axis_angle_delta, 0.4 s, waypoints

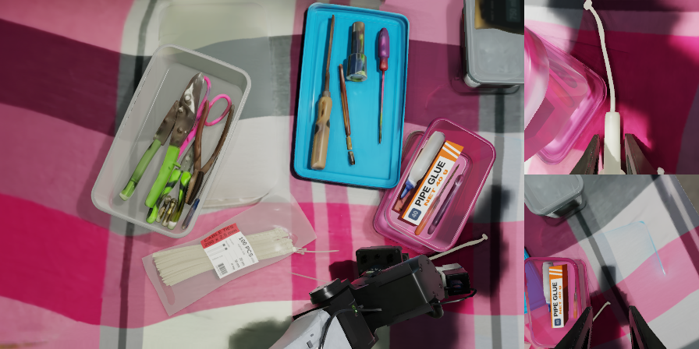R 319 -349 177, 30 -19 -93, -48 -87 3, 37. L 216 -184 17, 27 -50 -82, -96 -18 -21, 26. Camera 227 27 861, 15 0 -99, 2 -100 0

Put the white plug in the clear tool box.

right position: -0.4 0.0 1.0; rotation: 0.01 -1.00 -0.07 1.8; gripper: 3.8
left position: 0.4 -0.5 -0.4; rotation: -0.06 0.56 0.83 1.1
